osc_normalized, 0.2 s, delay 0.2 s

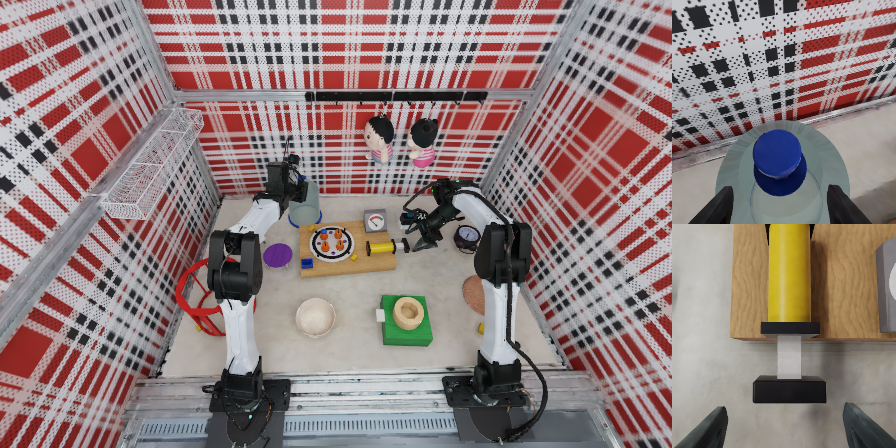R 433 -187 100, -5 52 -85, 99 11 0, 75. L 609 205 202, 86 -24 -46, -29 -96 -4, 61. Camera -140 91 837, 66 -2 -75, -2 -100 1

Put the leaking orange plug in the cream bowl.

[0.000, 0.000, 0.000, 0.000, 0.000, 0.000, -0.62, -0.083, -0.041, 0.024, 0.120, 0.098, -0.166, -0.14]
